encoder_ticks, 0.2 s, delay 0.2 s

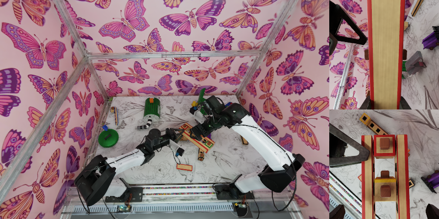R joints 36 85 96 -79 -9 -1, 245 -99 261, 20 35 -92, 64 -75 -15, 93. L joints -43 80 34 38 20 84, 264 -23 211, 44 -89 -12, -19 4 -98, 31. Camera -105 73 888, 62 0 -78, -2 -100 -1
2458,3020,3143,1149,1948,2032,93,1560,2954,2436,2477,2279,3009,31

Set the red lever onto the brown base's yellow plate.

2461,3017,3118,1175,1944,2030,94,1560,2954,2440,2477,2279,3009,0
